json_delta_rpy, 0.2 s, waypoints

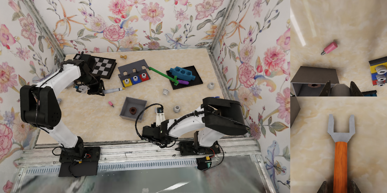R 139 -114 16, 65 0 -76, -1 -100 0, 30. L 310 194 116, 6 -28 -96, 100 -2 7, 27. Camera -183 -39 834, 53 0 -85, -5 -100 -3

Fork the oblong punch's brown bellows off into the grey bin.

{"right": {"position": {"x": -7.1, "y": 1.5, "z": 25.6}, "rotation": {"roll": 8.3, "pitch": -1.8, "yaw": 2.0}}, "left": {"position": {"x": -7.8, "y": -0.2, "z": -1.0}, "rotation": {"roll": -0.3, "pitch": 3.6, "yaw": 0.7}, "grip": 0.00}}
